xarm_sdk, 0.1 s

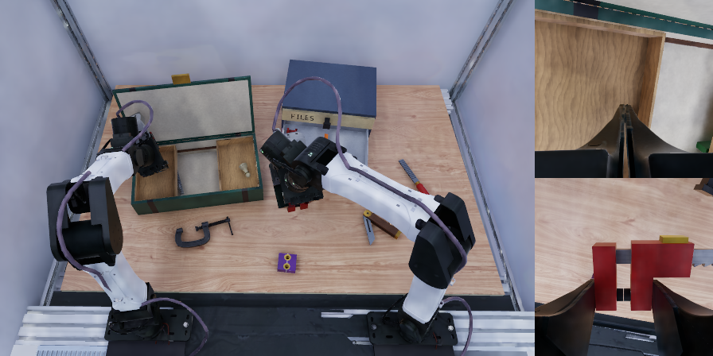R 261 -37 159, 39 8 -92, 24 -97 2, 48. L 417 324 69, 63 -9 -77, 27 -90 33, 0. Camera -176 13 974, 52 2 -85, 1 -100 -1
right.set_servo_cartesian([260.8, -36.8, 159.4, 178.7, -23.5, 14.4])
right.set_gripper_position(474)
left.set_servo_cartesian([416.9, 324.2, 69.2, 157.0, -32.8, 29.7])
left.set_gripper_position(0)

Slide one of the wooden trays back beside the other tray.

right.set_servo_cartesian([291.8, -31.3, 174.5, 182.6, -24.9, 28.6])
right.set_gripper_position(34)
left.set_servo_cartesian([417.5, 293.0, 62.4, 156.0, -32.4, 29.6])
